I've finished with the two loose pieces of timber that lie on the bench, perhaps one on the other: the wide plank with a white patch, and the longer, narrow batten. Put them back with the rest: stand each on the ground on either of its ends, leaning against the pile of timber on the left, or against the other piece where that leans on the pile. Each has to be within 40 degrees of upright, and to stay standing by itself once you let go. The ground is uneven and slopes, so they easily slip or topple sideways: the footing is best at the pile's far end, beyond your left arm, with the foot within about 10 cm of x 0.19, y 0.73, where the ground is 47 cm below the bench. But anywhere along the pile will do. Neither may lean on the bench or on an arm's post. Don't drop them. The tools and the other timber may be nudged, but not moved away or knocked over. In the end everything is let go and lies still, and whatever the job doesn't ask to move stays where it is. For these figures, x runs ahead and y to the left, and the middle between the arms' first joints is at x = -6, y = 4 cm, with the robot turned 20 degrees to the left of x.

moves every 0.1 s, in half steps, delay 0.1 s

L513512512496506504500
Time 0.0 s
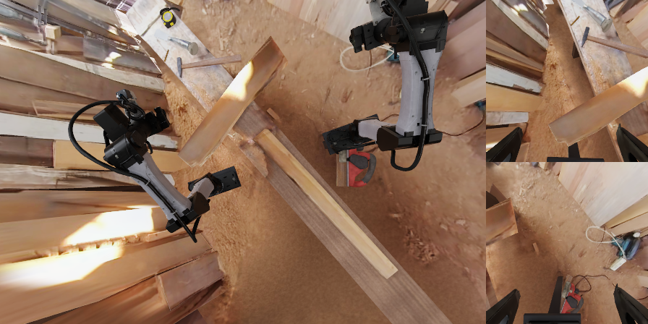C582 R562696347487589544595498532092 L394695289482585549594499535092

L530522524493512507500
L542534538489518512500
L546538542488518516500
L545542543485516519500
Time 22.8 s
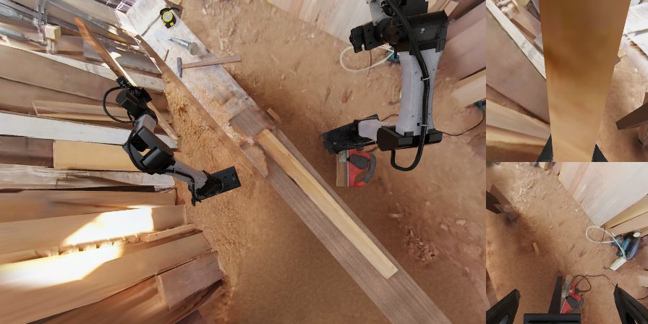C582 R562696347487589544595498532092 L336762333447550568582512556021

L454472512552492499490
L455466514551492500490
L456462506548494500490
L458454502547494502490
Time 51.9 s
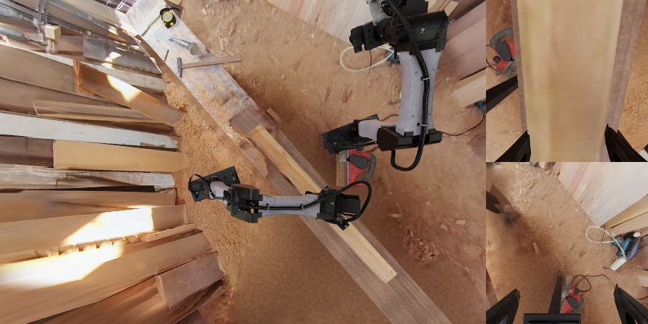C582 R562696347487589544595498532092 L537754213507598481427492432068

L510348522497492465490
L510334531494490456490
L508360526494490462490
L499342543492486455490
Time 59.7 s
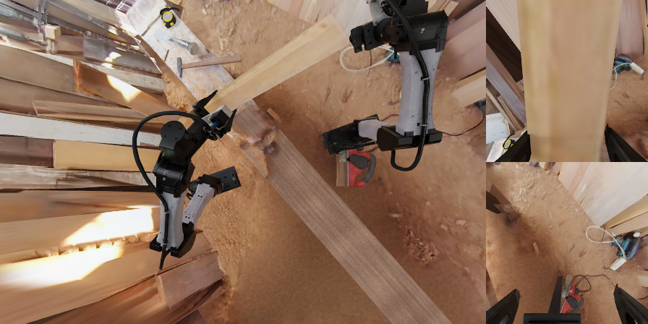C582 R562696347487589544595498532092 L461674297554533577563545437068

L429530563497462500490
L428536564494462500490
L424538566494462500490
L444530549494472500490
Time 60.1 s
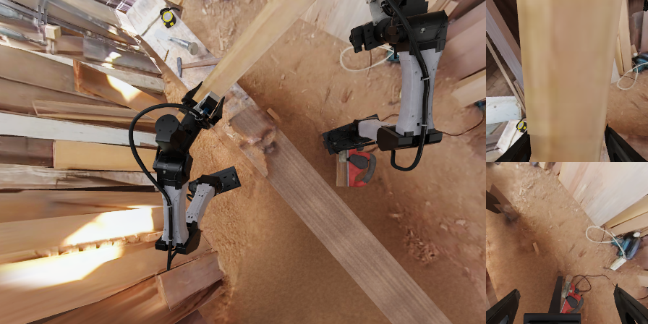C582 R562696347487589544595498532092 L449678307538532587575544451068

L441528547496472499490
L436528547497470500490
L423530555497466500490
L438530541494470500490
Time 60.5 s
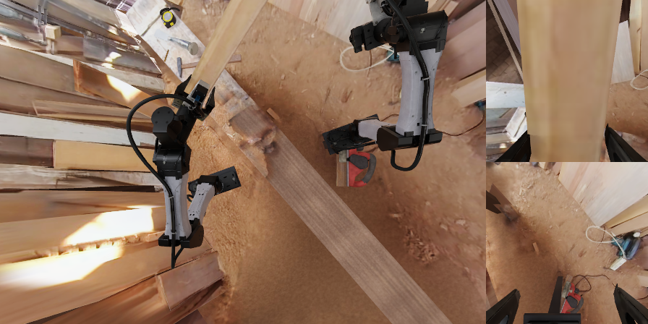C582 R562696347487589544595498532092 L441681313528532590581543459068

L436536541494470500490
L431534543496468499490
L417532549497466500490
L431530537496470499490
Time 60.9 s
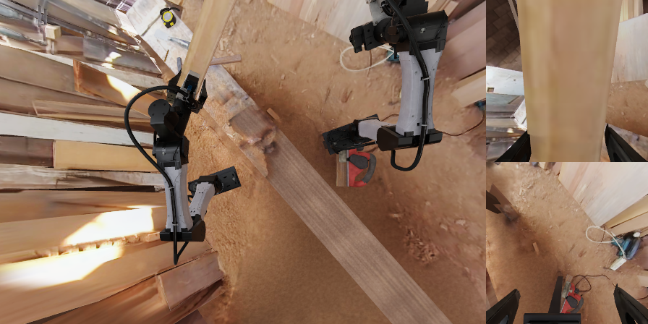C582 R562696347487589544595498532092 L430685321515533593586541471068

L431534535496470499490
L427534536497468500490
L416534540497466500490
L431530529497470500490
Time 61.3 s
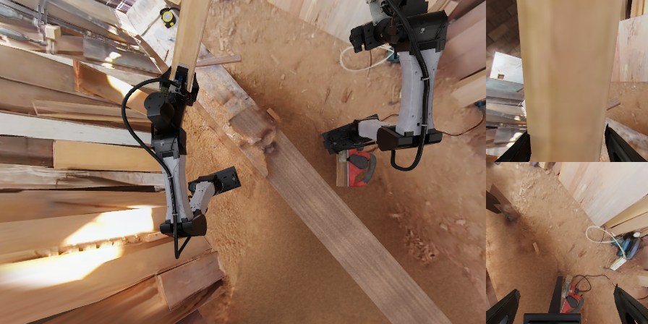C582 R562696347487589544595498532092 L421690327504534594590540482068

L428536526496470499490
L421536528497468500490
L411536533499466499490
L429530522497470500490
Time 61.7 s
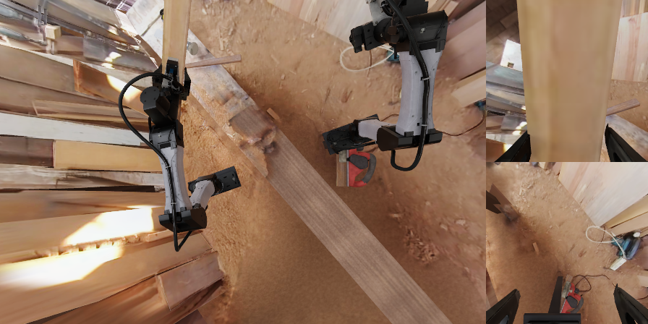C582 R562696347487589544595498532092 L412694331494535594592539491068

L426536519496468499490
L420536520497468500490
L409538523500464500490
L426532514497470500490
